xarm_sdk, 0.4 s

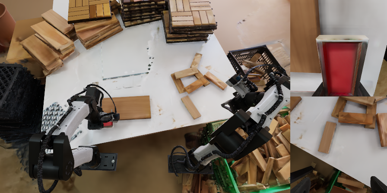R 254 -388 208, 41 38 -83, 66 -75 -1, 84. L 175 226 57, -2 1 -100, -99 -15 2, 42. Camera -92 -32 871, 47 3 -88, 3 -100 -2
right.set_servo_cartesian([253.8, -388.1, 208.2, -179.0, -33.9, 40.8])
right.set_gripper_position(757)
left.set_servo_cartesian([174.9, 225.9, 57.3, 178.9, 0.6, -81.6])
left.set_gripper_position(378)

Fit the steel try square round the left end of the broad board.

right.set_servo_cartesian([253.8, -388.2, 208.2, -179.1, -33.9, 40.8])
right.set_gripper_position(756)
left.set_servo_cartesian([170.6, 229.2, 47.4, 179.8, 0.1, -86.1])
left.set_gripper_position(0)
